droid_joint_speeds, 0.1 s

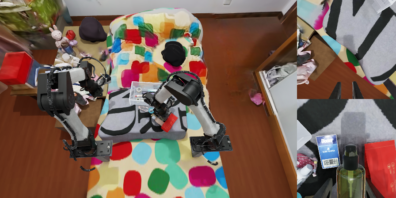R joints 49 135 65 -28 11 93, 231 -97 26, 5 -23 -97, -69 -71 13, 47. L joints 3 103 59 -39 9 53, 325 300 174, 11 -16 -98, -77 -64 1, 17. Camera -174 21 996, 48 -2 -88, -4 -100 0

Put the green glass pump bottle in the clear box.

[0.00, -0.01, -0.02, 0.02, 0.01, 0.01, 0.52, 0.00, 0.00, 0.00, 0.00, 0.00, 0.00, 0.83]
